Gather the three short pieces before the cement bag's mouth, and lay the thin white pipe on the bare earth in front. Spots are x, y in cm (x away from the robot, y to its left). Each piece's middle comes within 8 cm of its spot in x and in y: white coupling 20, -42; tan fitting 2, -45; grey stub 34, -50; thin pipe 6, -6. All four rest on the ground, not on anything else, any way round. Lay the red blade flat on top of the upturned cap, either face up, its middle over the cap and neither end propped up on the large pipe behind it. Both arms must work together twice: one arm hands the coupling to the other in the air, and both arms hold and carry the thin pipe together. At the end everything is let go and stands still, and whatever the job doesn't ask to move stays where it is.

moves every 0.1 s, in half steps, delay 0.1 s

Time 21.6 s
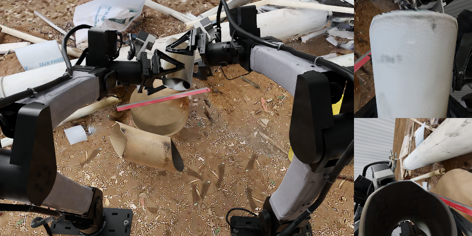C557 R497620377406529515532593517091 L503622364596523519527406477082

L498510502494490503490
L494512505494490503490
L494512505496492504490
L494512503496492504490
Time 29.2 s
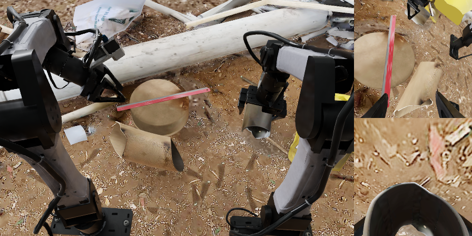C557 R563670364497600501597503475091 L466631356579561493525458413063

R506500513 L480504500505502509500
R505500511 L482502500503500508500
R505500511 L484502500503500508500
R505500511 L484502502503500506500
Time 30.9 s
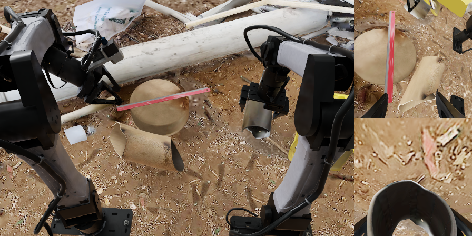C557 R564666365500600497596500473091 L464632355576565492522463410062

R517424522513508494500 L462510498514512518500
R528428529517514492500 L456510501514514518500
R540428530519520490500 L448508504514514520500
R555434544524528485500 L444512504514518520494
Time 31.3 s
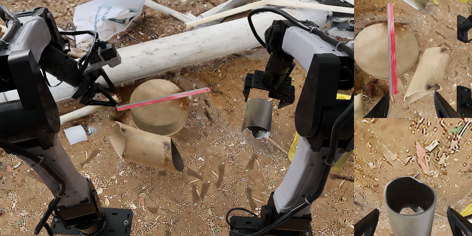C557 R566656368502600500595498470091 L461633355571570492517472406059

R566444551526534481500 L447518498510518521494
R570450552524538479500 L453526493508520519495
R573452556524540479500 L455528491504520520500
R555472540516530484500 L461524494502514516500
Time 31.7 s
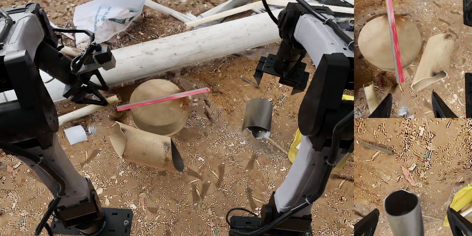C557 R575647376512599511589495454091 L455634356565576493510482402052

R557480538512530484500 L463528496500514514500
R562478547516532484500 L463534496500514514500
R553478540515528486500 L468532498497510512500
R561482537516530484500 L469532495495512513494
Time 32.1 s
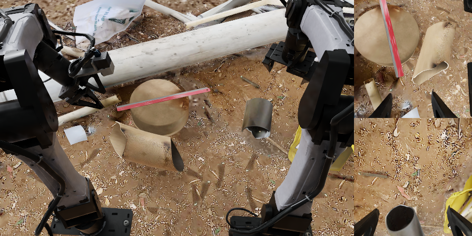C557 R584643383521596516581492441091 L453635355560579490504485401051

R568484545518534482500 L473534493493514511494
R557490538514528484500 L475532493493510509500
R564498535514530484500 L479536492497512510500
R573500540518532482500 L484540488499514512500
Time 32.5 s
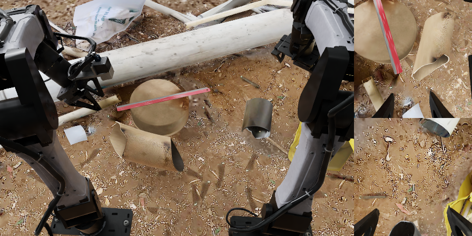C557 R592641389531593519571491430091 L451638354557581488498486401046

R566500535516528484500 L488538483495512511500
R570506530514530484500 L495540478495510511500
R574510534516530484500 L506540479499512512500
R568510532514528484500 L509534477497512510500
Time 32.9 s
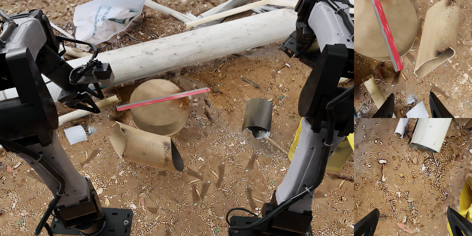C557 R602642397541588523559493419091 L451643355553584488493490401046

R572514528512528484500 L504520479497508508500
R570512530514528484500 L496514482495504507500
R568510528514526484500 L494512485495502507500
R552506518511522487500 L494512485495502507500
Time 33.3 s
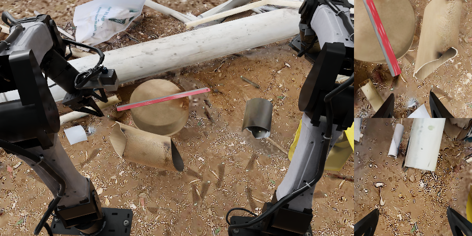C557 R611645401549584522549495413091 L452644354551585487491490401046

R546504515511518489500 L494510485494502505500
R540502518511516489500 L494510485494502505500
R540502518509516491500 L494510485494502505500
R536504514507516491500 L494510485494502505500
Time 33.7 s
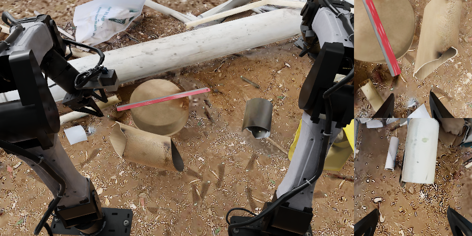C557 R616646404554581522541497409091 L452644354551585487491490401046

R532504512507514491500 L494508485494502505500
R529502509505512491500 L494510485494502505500
R529500511507512493500 L494508487495500507500
R531500510507512493500 L494508485495500507500
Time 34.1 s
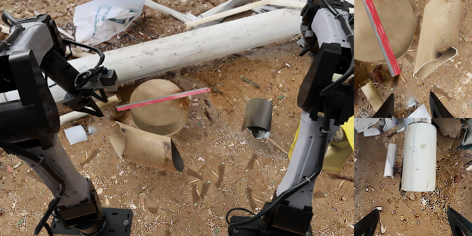C557 R619647406557579521537498407091 L452644354551585487490491401046

R529502509505510493500 L494508485494500505500
R523502505503508494500 L494510485494500505500
R516500502504506496500 L496512484494500505500
R514498502504504496500 L496512484494500505500
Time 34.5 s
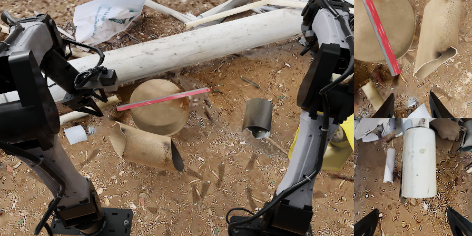C557 R621648407559578520533499406091 L452644354551585487490491401046

R514498502504504496500 L494510487494500505500
R514498500 L494510487493500505500
R512498499 L494510487493500505500
R512498499 L495510489494500505500
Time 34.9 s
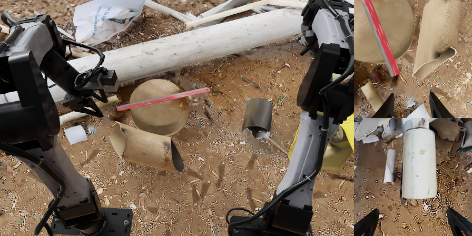C557 R621648407560578520533499406091 L452644353551585487490491401046

R512500499 L495510489494500505500
R512500499 L495510489494500505500
R512500499 L495510489494500505500
R512500499 L495510489494500505500
R512500499 L495510489494500505500
R512500499 L495510489494500505500
R512500499 L495506493
R512500499 L498504496
R512500499
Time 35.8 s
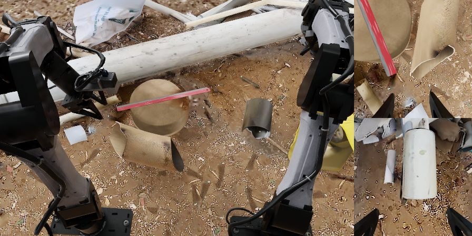C557 R622648407560578520533499406091 L451645352550586485490489401046

R512500499
R512500499
R512500499
R512500499
R510500497
R508502497
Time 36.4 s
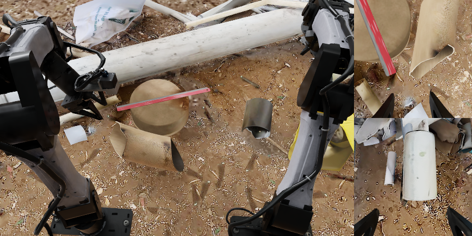C557 R622647407561577521532500405091 L451645352549586485490489401046

R504504498
R502504500
R502504498
R502504498
R500504498
R500504498
R500504498
R500504498
R500504498
R500504498
R507524493 L506512499500504500500
R515544488 L514526498500506500500
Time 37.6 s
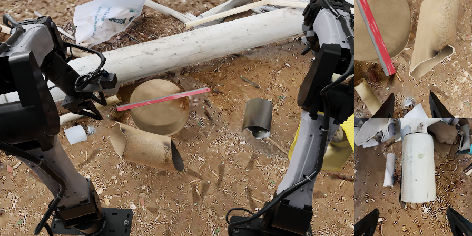C557 R623647407561576521532501405091 L451645352549586485490488401046

R528566483494502503500 L528548495500508500500
R539564487494502503500 L535562492498508500500
R545556505 L541566485496506498500
R542568511492496503500 L540562483494502499500
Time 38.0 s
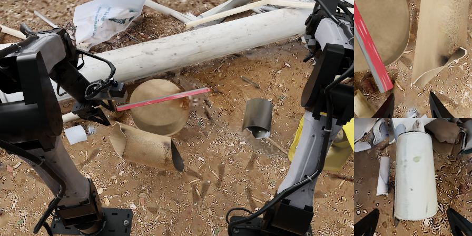C557 R630655407563575520528502404091 L457655351547587484484490402046

R534562514492494503500 L534552484494498497500
R527542521498492502500 L529544487494496497500
R518520520500492502500 L521532490494496497500
R514512518502492502500 L519526490495496494500
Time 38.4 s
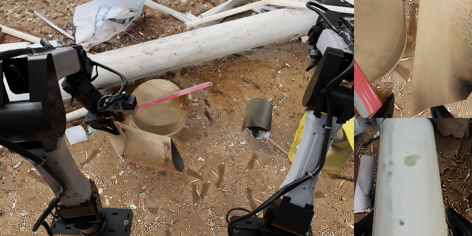C557 R636665407563576516527498404091 L461663349546587483484490402046

R506506515502494504500 L513516494495496494500
R500504514500494504500 L512508497495498494500
R497500512500494504500 L506500501495498494500
R497498510500494504500 L504496504497498494500
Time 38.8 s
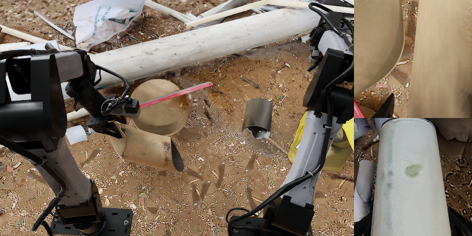C557 R638666408563575517527499404091 L462665348546587483484489402046

R497500508498494504469 L503498506498498496460
R497502508498494504469 L505498507500498496460
R497504506498494504480 L503498508500498496479
R494504505498494504480 L501500510500498496489
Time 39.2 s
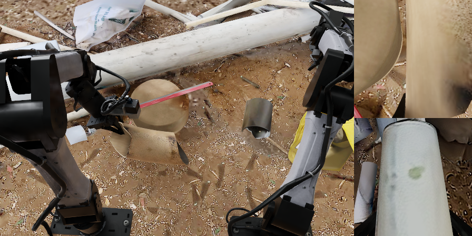C557 R638665409563575518528499404081 L462664347547587481484487402012

R494504505498494504480 L503500510500498496489
R494504505498494504490 L501500510502498496489
R488488503498494504490 L503492508
R482472502498494504490 L502486504
R466448502500494504490 L504462504
R450426506502494504490 L506438503
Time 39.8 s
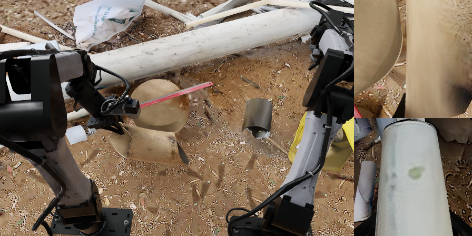C557 R638665408563576517528498404081 L462664347546586481484487402012

R438400501504496502490 L522422499504498496490
R428376504510496501490 L535418504510498497490
R429364510518498498490 L549430502507498495490
R441358515523500493490 L551440504505496493490
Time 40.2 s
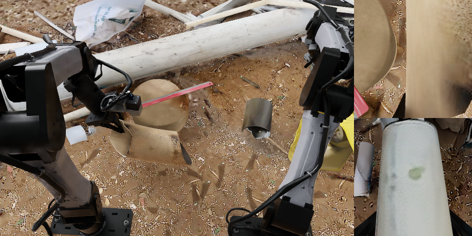C557 R629661404559580511530490405082 L465655344545587480483486403012

R453366511523502493490 L547450507503494494490
R462382506519502494490 L543454507503492492490
R472400503517502492490 L539456510503492490490
R488420503517502492490 L527468511503492490490
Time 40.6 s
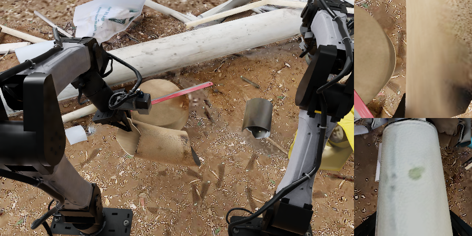C557 R621651405558580514531494405081 L471651342544588480482486403012

R500434502515502492490 L519478512503494490490
R508442501513502492490 L515484510505496489490
R510452499511502493490 L515488508505496489490
R510458499509502493490 L515492504503498490490
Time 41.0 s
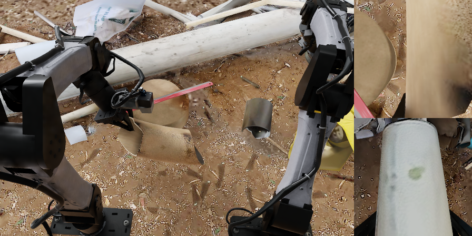C557 R621649406559579516531496405081 L472650342544588481484486402012

R513462494509502493490 L514496500501498490490
R515466492507502495490 L514498498501498490490
R511464491506502495490 L514494500501498490490
R507456493507500495490 L514490500499498490490
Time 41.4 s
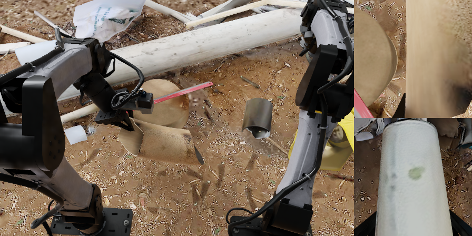C557 R623650406559579516530497405081 L472651342544588481484487402012

R502456496507500495490 L512488501501498490490
R502456496506498495490 L512488503501498490490
R502454496507498495490 L514488502501498490490
R502454496507500495490 L514488502501498490490
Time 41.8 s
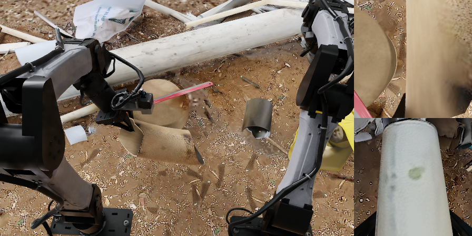C557 R623651406560579516530497405081 L472651342544588482484487402012

R502454496507500495490 L512488503501498490490
R502452496507500495490 L512488503501498490490
R502452496507500495490 L514488502501498490490
R502452496507500495490 L514488502501498490490
R502452496507500495490 L512488503501498490490
R502452496507500495490 L512488503501498490490
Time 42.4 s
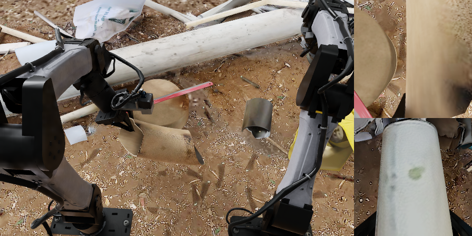C557 R623651406560579516530497405081 L472651342544588482484487402012

R502456496506500495490 L514488502501498490490
R502468496 L514488502501498490490
R502486496 L512488503501498490490
R502498496 L512488503501498490490
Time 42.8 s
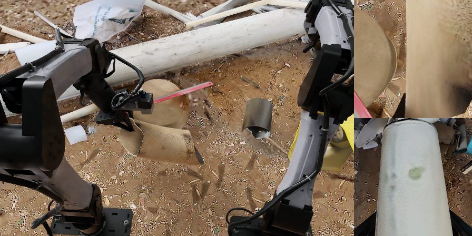C557 R623645406561577519530500405081 L472651342544588482484487402012

L512488503501498490490
L514488502501498490490
L514488502501498490490
L512490503501498492490
L510490503501498492490
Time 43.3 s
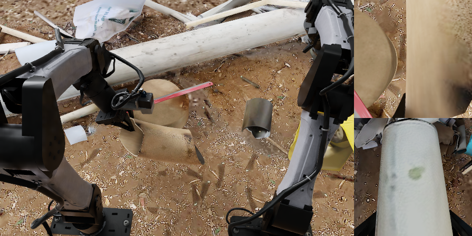C557 R623645406561577519530500405081 L472651342545587482484487402012

L510492503501498492490
L510492501499498492490
L508492501499498494490
L508492501501498494490
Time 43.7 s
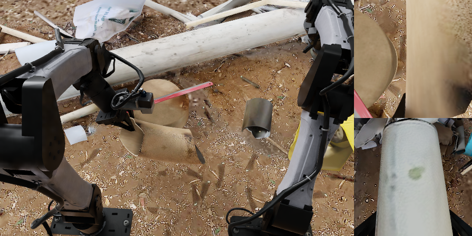C557 R623645406561577518530499405081 L472650342545587482484488402012

L508492503501498494490
L508492501499498494490
L508492501499498494490
L508494503499498494490
L508494503501498494490
L508494503499498494490
L508492501499498494490
R486510500502492500490 L532498494499500494490
R473520495500484500490 L555504490499500494490
R461522490500474500490 L576506481497500492490
R452518489498468502490 L586502478495498493490
R443516493498462504490 L590498478495496493490
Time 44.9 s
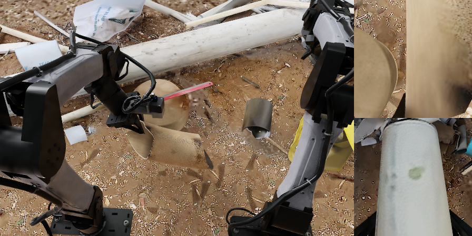C557 R622647403562575522535499406081 L480652341544588482480490402012

R452512500498468504490 L564494483493492493490
R452516500496468504490 L564498483491492493490
R450520500498466504490 L573502484493494495490
R443522496497462506490 L588506480493496495490
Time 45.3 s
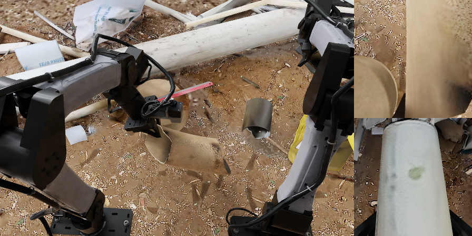C557 R616648401559575531548499412081 L492653339545588482479491403012

R450516500497468506490 L562506481489494495490
R450514502499466506490 L561506485488492497490
R448516502501464506490 L571506490488494499490
R441522497501460506490 L587504490490498499490
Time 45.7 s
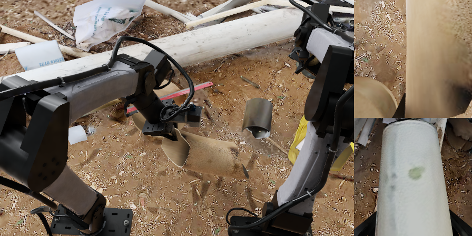C557 R611649400554576538559498420081 L503654336546587482478492403012

R450518502499468506490 L570496500494496497490
R448520500499466506490 L573490508498494496490
R444520500501464506490 L581492505500496496490
R437522495499460506490 L597496499
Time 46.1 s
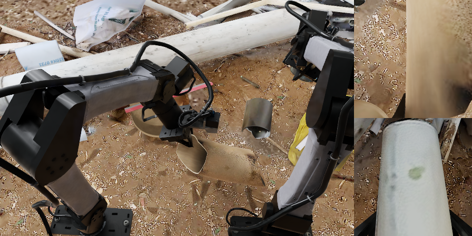C557 R605651397547576545571497430081 L515656332545587479476489403012

R446516500499466506490 L573494502
R446516502501464506490 L573494504498496498490
R442518501501460506490 L581496505
R435522495501458508490 L595498501
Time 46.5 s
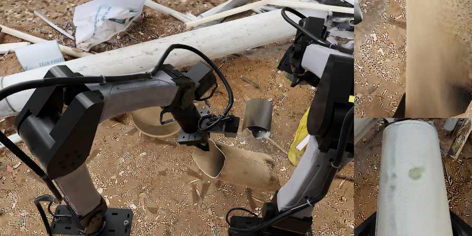C557 R600653396541576551580497441081 L526657330544587478476488404012

R429528496501454508490 L594506497500498496490
R425532495501450508490 L595512499
R431544494499454506490 L566530498
R435552497499460506490 L538544498
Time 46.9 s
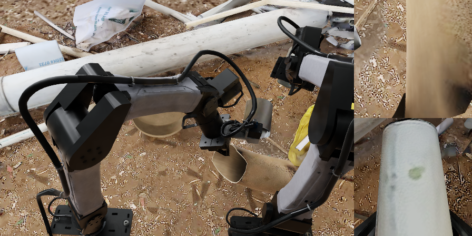C557 R594655394532576557589497454081 L538660328545587478474489404012

R450560500499470508490 L516540502
R460566501499478508490 L500542498494498505490
R468562500497484508490 L500538498494500505490
R472564499493488509490 L502532500
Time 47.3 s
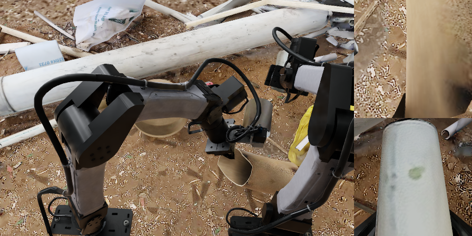C557 R590660393526574562593497464081 L541665328546586479475490404012

R472566499493490511490 L502524502498500502525
R474562499493490511490 L500520500496500502525
R473554497493490511514 L502512504496500504518
R474546499493490511512 L505502506
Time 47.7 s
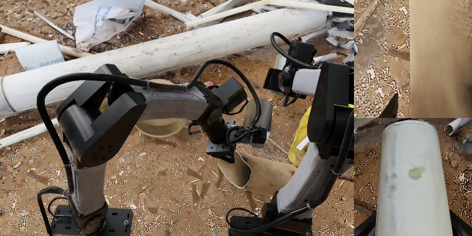C557 R590663393526574562593496464082 L541665328547586479475490404036

R478532505495490509510 L492478519
R480526504493490509500 L486452534
R478512503493490511500 L472438539504498498500
R474496501495492511500 L457430545507496495500
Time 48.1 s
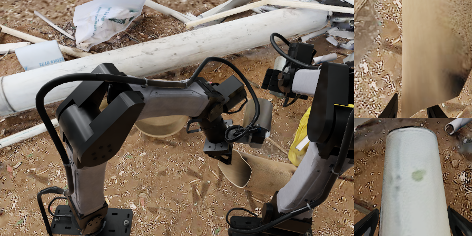C557 R589665392526576560594496465091 L537662327542587475477483404036

R473476507501492510500 L447424544509494495500
R477472513505492507500 L468440536511498493500
R471456511507490507500 L461454531510498497500
R464450504503488508500 L442464525508496501500
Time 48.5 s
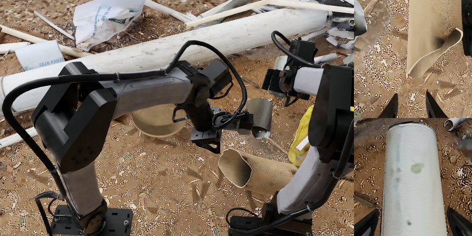C557 R589662390525577559594496465091 L529654330543588477480484403036

R460438499503486506500 L425464527508492503500
R465446510507486505500 L438472523508494503500
R459456509507482505500 L434482520507494507500
R448472502502478504500 L424488521505492511500
